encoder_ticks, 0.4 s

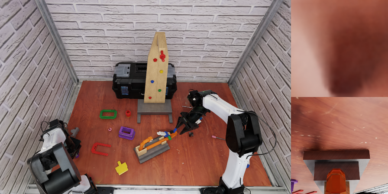R joints 15 112 86 -74 -35 74, 297 -127 96, -29 53 -80, -89 -46 2, 35. L joints 34 81 45 -53 0 -37, 180 423 36, 0 0 -100, 94 -34 0, 27. Camera -116 65 887, 63 -1 -78, 1 -100 1
2219,3322,3024,1208,1646,2889,35,2433,2973,2557,1441,2050,1628,27

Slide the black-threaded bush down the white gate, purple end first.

2236,3325,2993,1267,1641,2918,36,2434,2940,2591,1375,2051,1628,19
